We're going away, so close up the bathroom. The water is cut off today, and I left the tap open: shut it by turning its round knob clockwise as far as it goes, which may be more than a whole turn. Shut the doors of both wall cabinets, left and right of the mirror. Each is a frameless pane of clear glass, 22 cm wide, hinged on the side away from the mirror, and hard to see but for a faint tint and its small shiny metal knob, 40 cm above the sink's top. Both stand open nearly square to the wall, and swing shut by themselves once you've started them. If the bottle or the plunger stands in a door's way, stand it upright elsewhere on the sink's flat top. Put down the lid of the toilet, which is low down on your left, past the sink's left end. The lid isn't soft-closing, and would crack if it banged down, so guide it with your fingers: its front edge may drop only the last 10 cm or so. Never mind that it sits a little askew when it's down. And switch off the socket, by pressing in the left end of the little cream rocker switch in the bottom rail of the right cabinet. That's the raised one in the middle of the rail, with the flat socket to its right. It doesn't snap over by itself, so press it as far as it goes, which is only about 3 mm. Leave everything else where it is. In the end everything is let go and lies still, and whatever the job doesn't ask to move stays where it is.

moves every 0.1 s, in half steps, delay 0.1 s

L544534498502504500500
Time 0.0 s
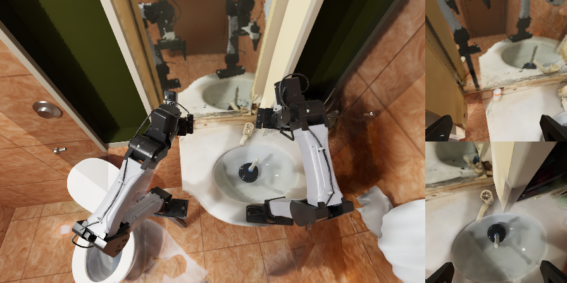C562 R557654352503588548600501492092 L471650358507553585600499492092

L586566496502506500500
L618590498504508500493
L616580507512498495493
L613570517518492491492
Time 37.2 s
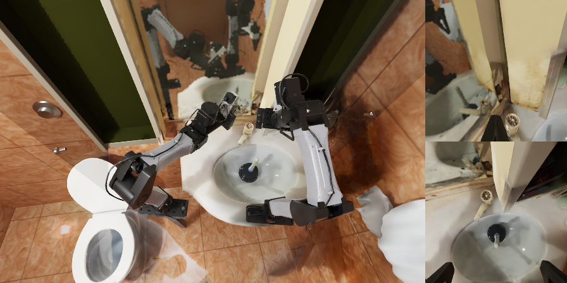C562 R557654352503588548600501492092 L527660378568520570571504430000

L395326489540470464500
L385332481540468464500
L377336478540468464500
L365348480543464468500
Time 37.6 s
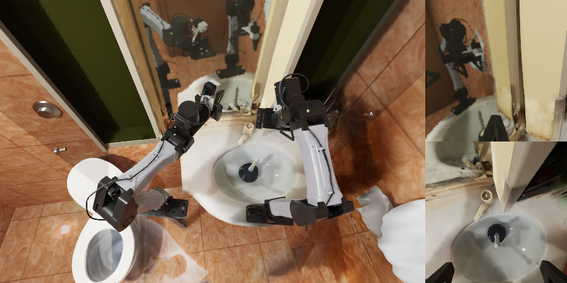C562 R557654352503588548600501492092 L511633374559493581581503441000

L355358481543462472500
L350366471543460476500
L350368459545460478500
L355368437547460482500
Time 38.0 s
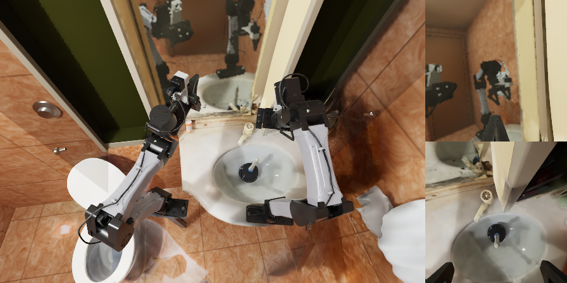C562 R557654352503588548600501492092 L491614370542471586590502457000

L360368422549460484500
L371370400551460486500
L378370382556460489500
L386378371554454493500
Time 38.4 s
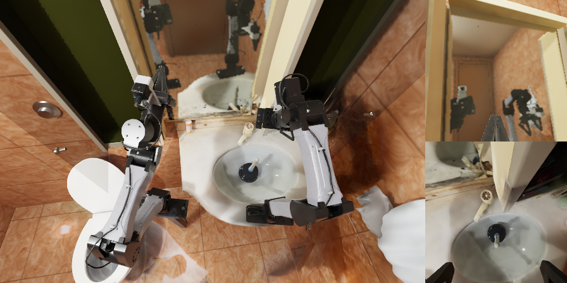C562 R557654352503588548600501492092 L465595357516447583598501481000

L388386365552450498500
L386410375544436502500
L381428385536424504500
L391450401524416507500
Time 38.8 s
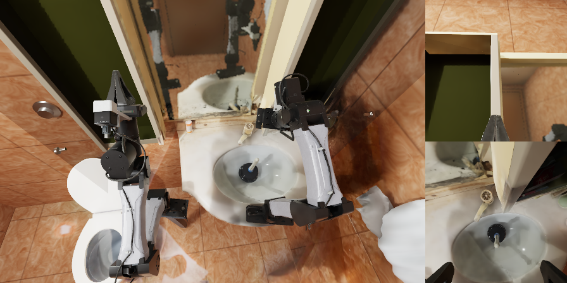C562 R557654352503588548600501492092 L445579335491426567599500514000

L395462403518410507500
L411466394514408509500
L421468386511404512500
L433476389504406510500
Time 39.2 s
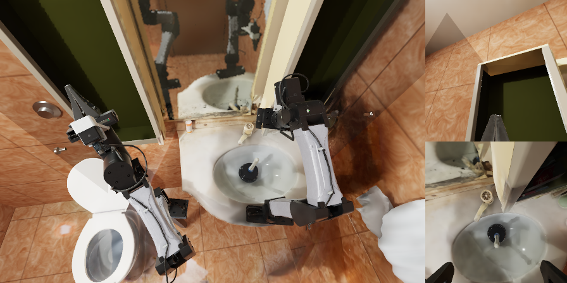C562 R557654352503588548600501492092 L427576319463420547579499561000

L441484393500406508500
L446496406492416502500
L444506417488424499500
L420538450481450483500
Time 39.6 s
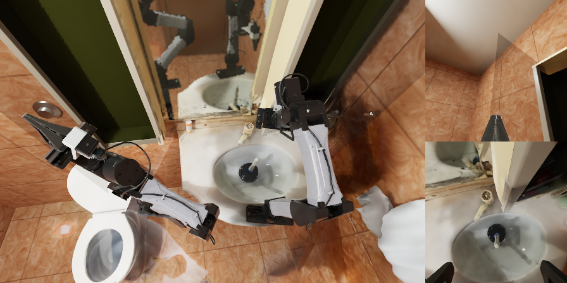C562 R557654352503588548600501492092 L417575302447418523540499592000

L395570487475480469500
L363612522474512449500
L340644542473532433500
L357660565478554425500
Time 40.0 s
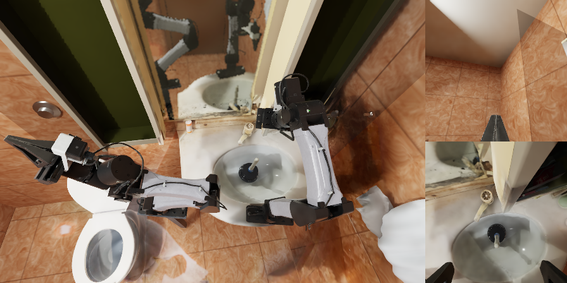C562 R557654352503588548600501492092 L406582294435425515517506598000

L384666584482566423500
L446638597485572435500
L495610598487572447500
L544574592490570460500
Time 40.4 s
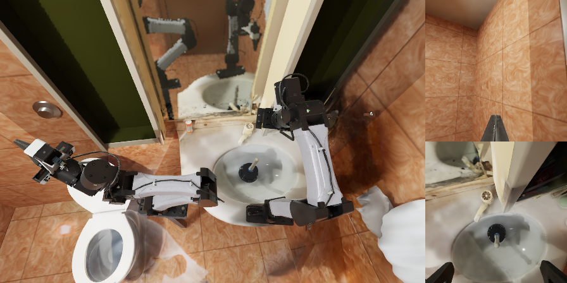C562 R557654352503588548600501492092 L391602304423450539543504590000

L576554591491570470500
L591552596487578473500
L588548582489572474500
L567538557491556478500
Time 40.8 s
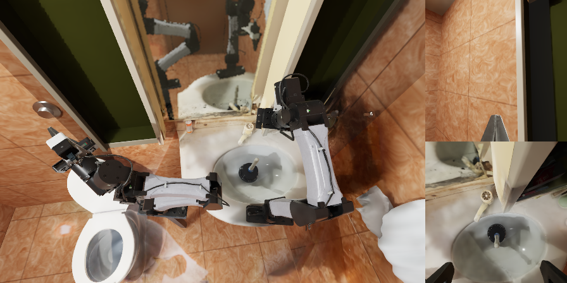C562 R557654352503588548600501492092 L404606315436456563569504573000

L552530544493544482500
L525524529495530484500
L511516518496518490500
L502510510496510494500
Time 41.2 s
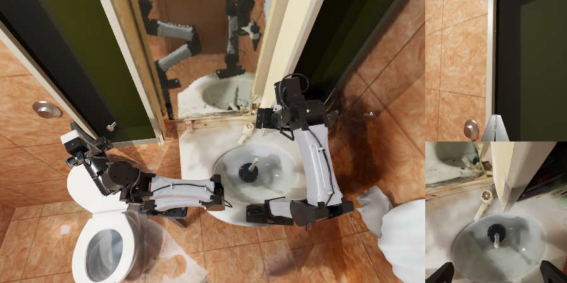C562 R557654352503588548600501492092 L412609321447461575581501558000

L500508508496508496500
L498506506498506496500
L498506504
L494506502
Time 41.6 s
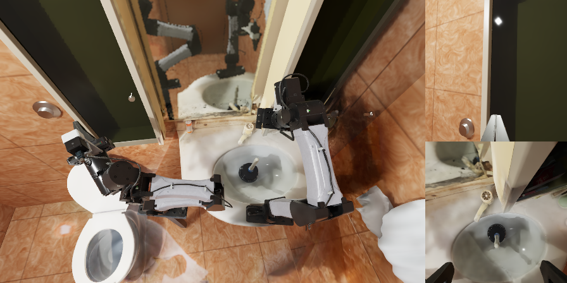C562 R557654352503588548600501492092 L413609322449462577583500555000

L494504502
L492504500
L492504498
L492504498
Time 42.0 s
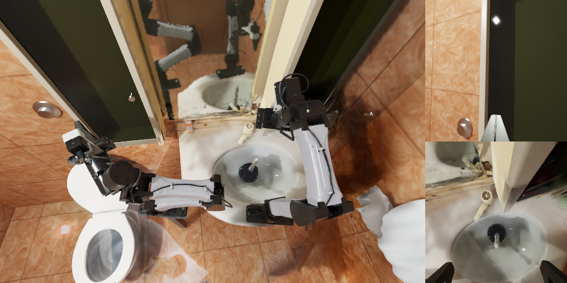C562 R557654352503588548600501492092 L414610322450463578584500554000

L492502500
L494502498
L496500498
hold
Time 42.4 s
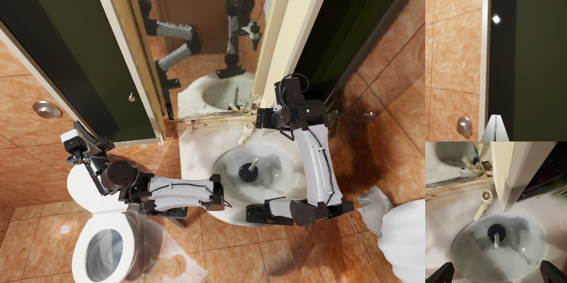C562 R557654352503588548600501492092 L413610322450464578584499554000

hold
L444528493503490480540
L385558487504482458540
L341594481505474438540
L323618478503466428540
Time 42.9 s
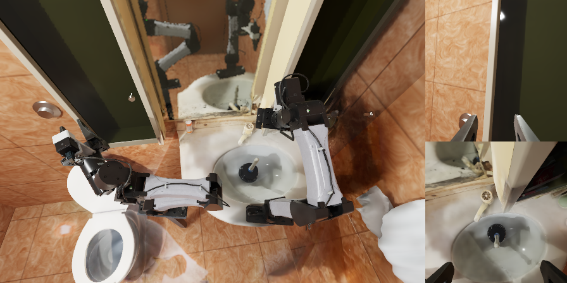C562 R557654352503588548600501492092 L404614322444468577582490556043

L341634477497464430540
L361638476491462434526
L385648477483464437510
L399654479477466437500
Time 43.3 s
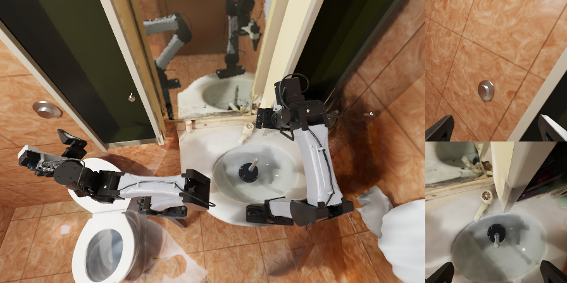C562 R557654352503588548600501492092 L377637319426496567563459566090

L421660478469468439500
L435664477465472440500
L451660480459476442500
L457660484457480442500
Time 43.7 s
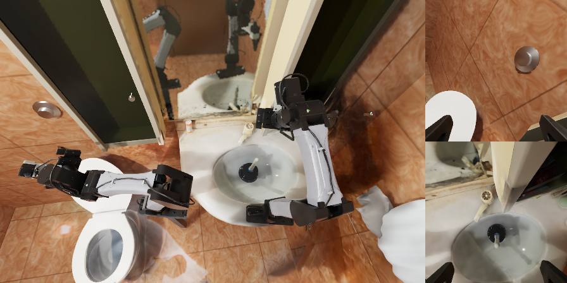C562 R557654352503588548600501492092 L363669317424535555533448579091

L456660496455484440500
L454660504455486440500
L451658516455488442500
L451658524455490444500
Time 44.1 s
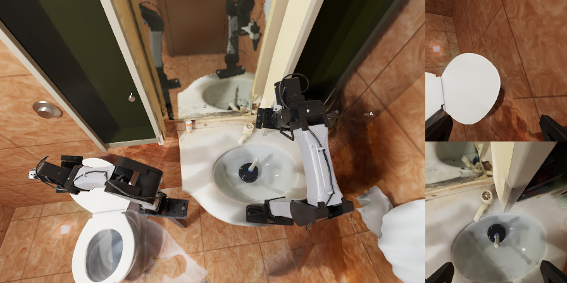C562 R557654352503588548600501492092 L356700318441570539510457590091

L453652532458492450500
L456648536460492454500
L448632552466494464500
L441620567471498473500
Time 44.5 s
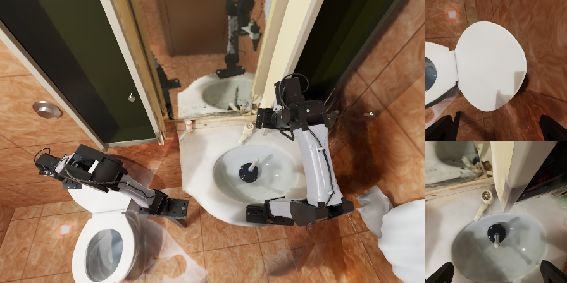C562 R557654352503588548600501492092 L348728325464590523499475597091

L430606587477502483500
L427598600483504489500
L436590597488504493500
L452586586488504495500
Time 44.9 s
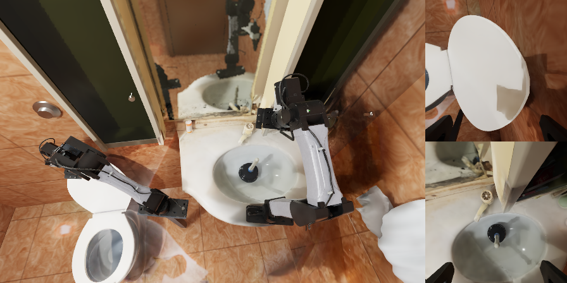C562 R557654352503588548600501492092 L334747341471594516500483599091

L475568559490502494500
L490554539490500492500
L503530514490500492500
L504514502490498494500
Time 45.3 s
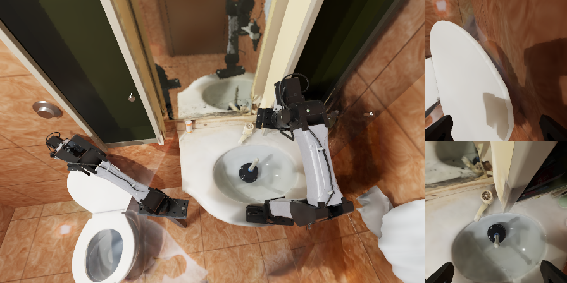C562 R557654352503588548600501492092 L328758353472595516502484599091

L510506496492498494500
L510506498492500496500
L510506498492500496500
L510506498492500496500
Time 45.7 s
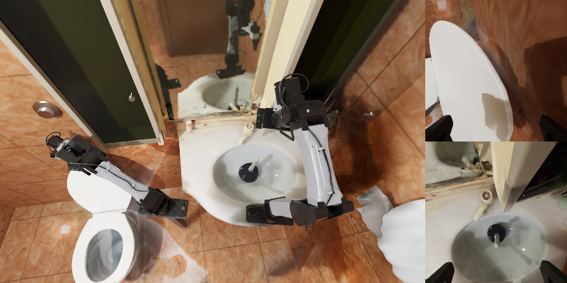C562 R557654352503588548600501492092 L328758353472595515501485599091

L508506500494500496500
L506506500
L504506498
L504504496
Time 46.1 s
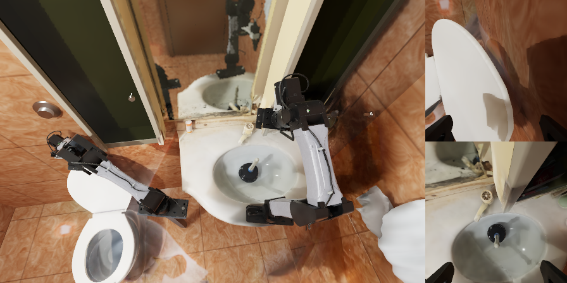C562 R557654352503588548600501492092 L329759353473596513501487599091

hold
hold
hold
L492526502
L488552503502502500500
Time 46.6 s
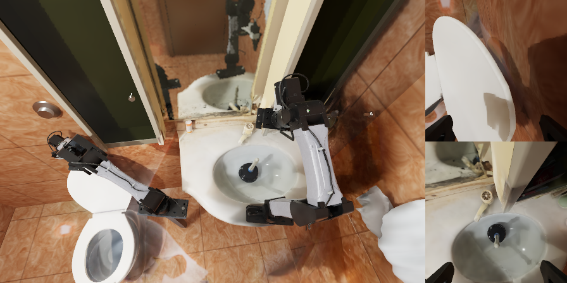C562 R557654352503588548600501492092 L329759352474596512501488599091

L484574505
L482578505
L472560511504502504500
L465538516506502508500
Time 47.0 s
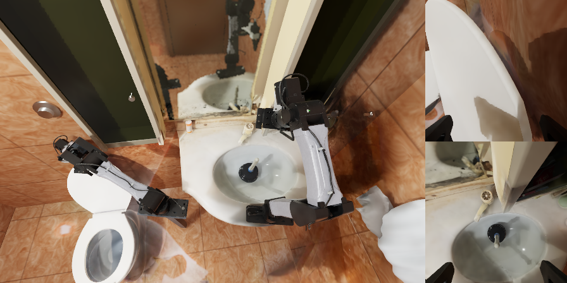C562 R557654352503588548600501492092 L330770352478597510501490600091

L472504503507502512500
L483482487507502512500
L500460462505502514494
L503430446507502518494
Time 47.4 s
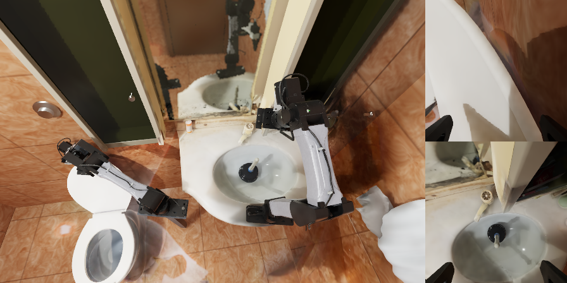C562 R557654352503588548600501492092 L332779351480598509501491600090

L483392443509500528490
L469380435509498532493
L469396439509498530500
L477408437507498530493
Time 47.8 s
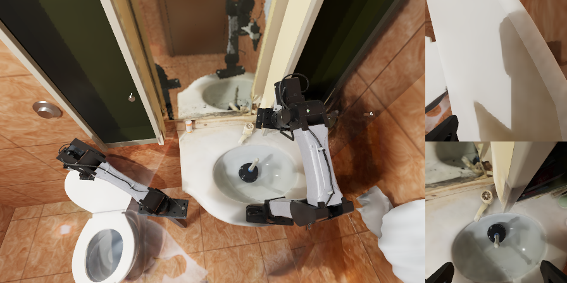C562 R557654352503588548600501492092 L338773341478597509500491600080

L485414435507500530493
L493418432505500528500
L501424428505498528495
L505430426503498528500
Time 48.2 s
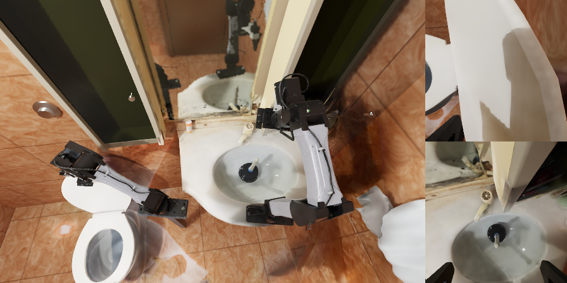C562 R557654352503588548600501492092 L340766332472595510498489599074

L511434427503498526500
L510440423503498526500
L512444421503498526500
L512448423503498526500
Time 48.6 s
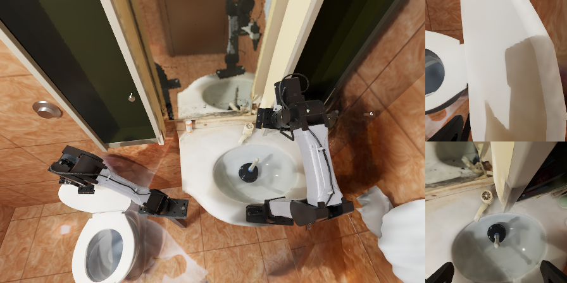C562 R557654352503588548600501492092 L347761319465593509495488599069

L512454423503496526493
L511458425505496526493
L509458428507496526500
L507462428507496528500
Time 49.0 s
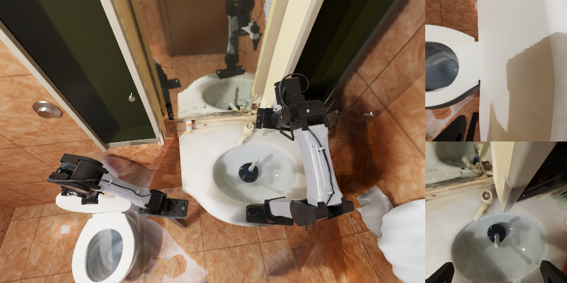C562 R557654352503588548600501492092 L354760305461592506490489599063

L505464430509496530500
L503466436509498530500
L501470436509498530500
L497472436509498530500
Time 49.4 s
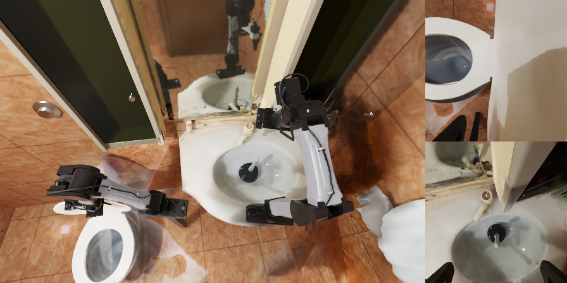C562 R557654352503588548600501492092 L361761292458591504482488598063

L495474438509498532500
L497484438509498530500
L501496440509498528500
L505508442507498526500
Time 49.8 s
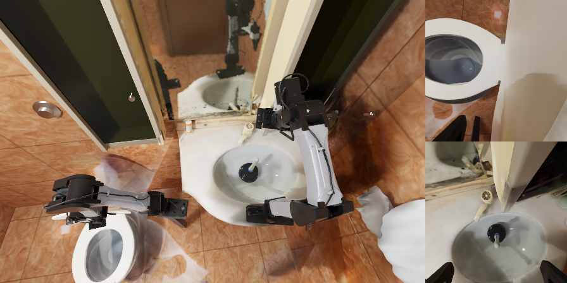C562 R557654352503588548600501492092 L364762279452588503475484595063

L509516444507498526500
L507516446509498526500
L501514446507498528500
L497514446507496530500
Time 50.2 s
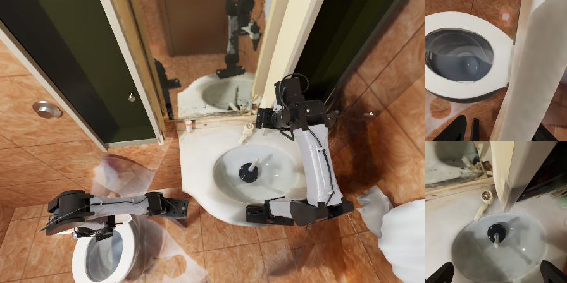C562 R557654352503588548600501492092 L370770268450587501467480592063

L493518446507496530500
L490520452509496530500
L486520453509496530508
L484522455509496530508
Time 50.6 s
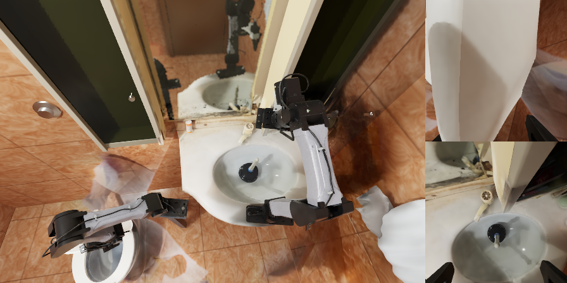C562 R557654352503588548600501492092 L374778257447584498457475587064

L486524459511496528505
L488528461513496527505
L488532463515494527505
L489532469517496525500
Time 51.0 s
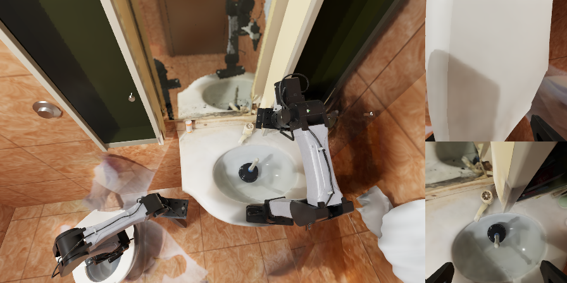C562 R557654352503588548600501492092 L375787246442581494449470581074

L489536472519494525505
L491540476523494523505
L491542480525492523500
L489546486527492523505
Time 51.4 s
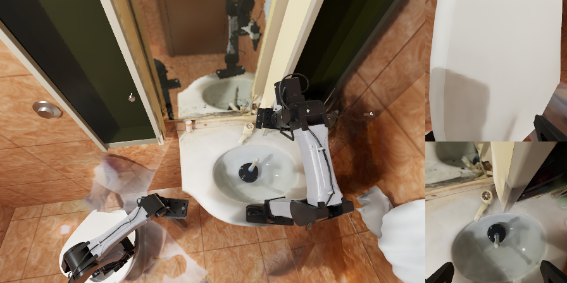C562 R557654352503588548600501492092 L376798236439579491443464574080

L490550490529490523505
L490550496531490521500
L488552501535490522505
L484556505537490522500
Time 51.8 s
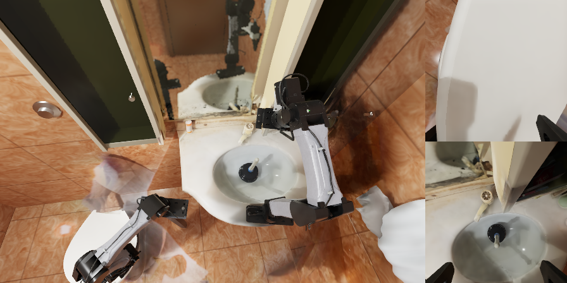C562 R557654352503588548600501492092 L377810227436576488436456564086

L484548511535494520500
L483548515537492522500
L481550519539492522500
L481532527535498522500
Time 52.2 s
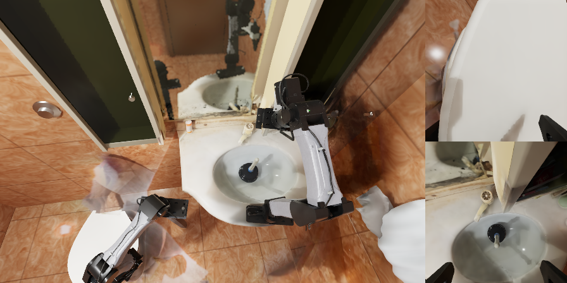C562 R557654352503588548600501492092 L377822221435574486431449551090

L483528531535500522500
L485530531537500522500
L499534532533502522500
L512526535529506521500
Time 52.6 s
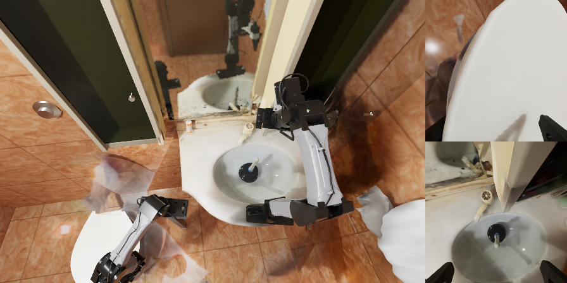C562 R557654352503588548600501492092 L378831217433573485429443541090

L524514539525510517500
L532510537521512515500
L534504534517514515500
L535498528511514516500
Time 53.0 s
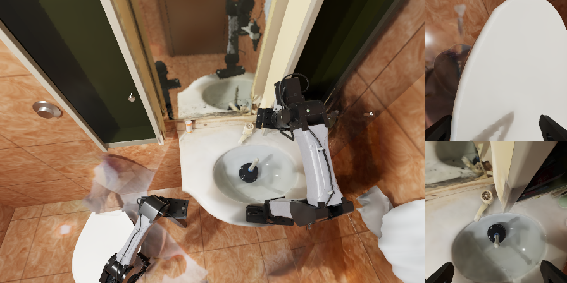C562 R557654352503588548600501492092 L383836219432572489429438534090

L537490520505516514500
L545486510501514512500
L548464506501514512500
L549444510501512512500
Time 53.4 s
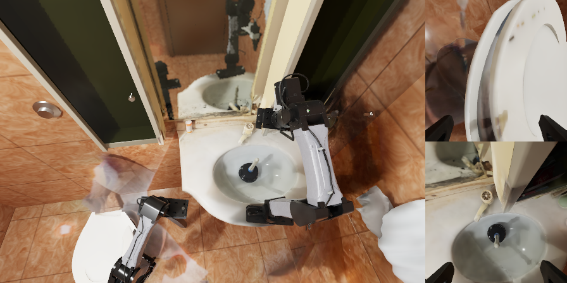C562 R557654352503588548600501492092 L391838219430571492430436532090

L539408510501514512500
L521372485495514514500
L502368458487514517500
L493382446483512519500
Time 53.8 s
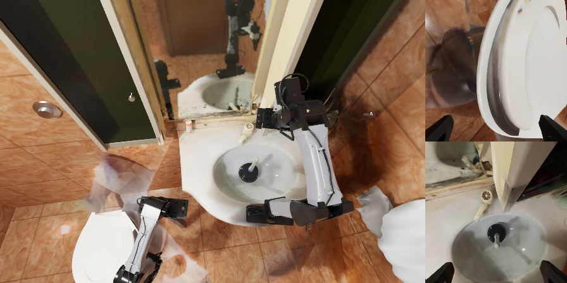C562 R557654352503588548600501492092 L401830225432574498429435528090

L488420467487512517500
L489446488493510514500
L488460499497510514500
L488462497497508514500
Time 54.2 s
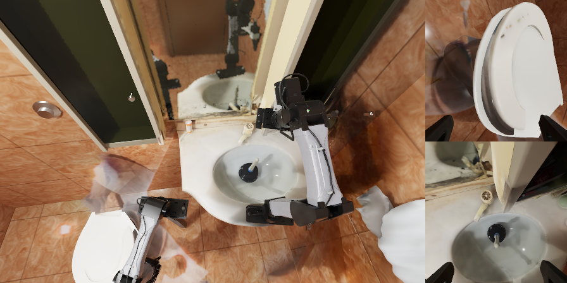C562 R557654352503588548600501492092 L401823220431572495431436533090

L488462493495508514500
L488462491495508514500
L487466489497506512500
L487472483494504510500
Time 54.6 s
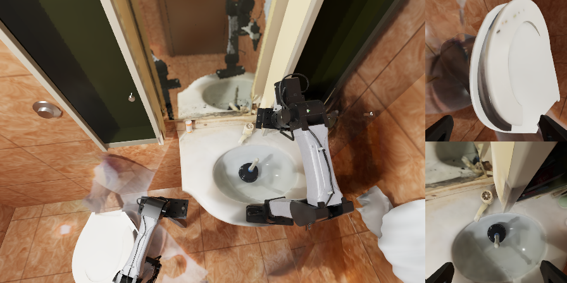C562 R557654352503588548600501492092 L401821221429571497433434534090

L491482488496502506500
L498492498
L500500504
hold
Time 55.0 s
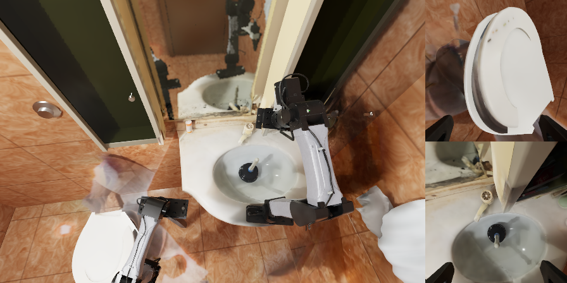C562 R557654352503588548600501492092 L400818219427568497436432536090

hold
hold
R515512479502500500489
R530524461502500500489
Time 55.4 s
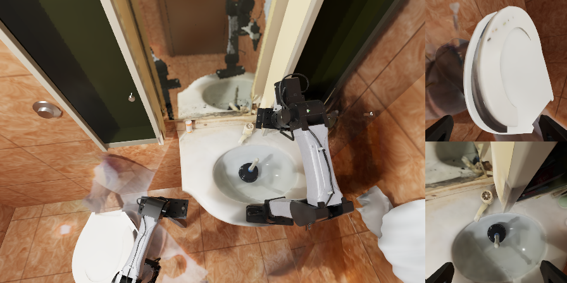C562 R557654352503588548600501492090 L400818220426568497436432536090

R544538456512496501481
R549536468524492501487
R546544498538486502480
R541546526548480502486
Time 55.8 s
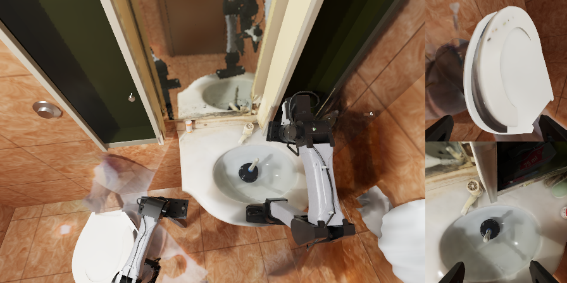C562 R566663343505587549599501488066 L400818220426568497436432536090

R540548548556476501478
R539540560564470499485
R535530566568468497480
R533522569570468495487
